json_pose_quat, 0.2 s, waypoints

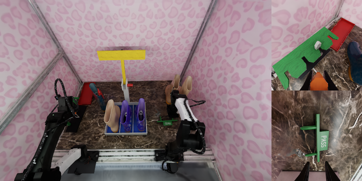R 255 -341 106, -1 1 -100, -100 -3 1, 30. L 260 395 245, 57 50 -65, 67 -74 2, 20. Camera -112 -82 889, 63 1 -78, -1 -100 -2
{"right": {"position": [0.255, -0.341, 0.106], "rotation": [0.002, -0.717, 0.697, 0.006], "gripper": 0.030}, "left": {"position": [0.260, 0.395, 0.245], "rotation": [0.144, -0.846, -0.329, -0.395], "gripper": 0.020}}

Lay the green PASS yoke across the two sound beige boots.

{"right": {"rotation": [0.002, -0.718, 0.696, 0.006], "gripper": 0.032}, "left": {"position": [0.263, 0.395, 0.243], "rotation": [0.144, -0.849, -0.324, -0.391], "gripper": 0.000}}
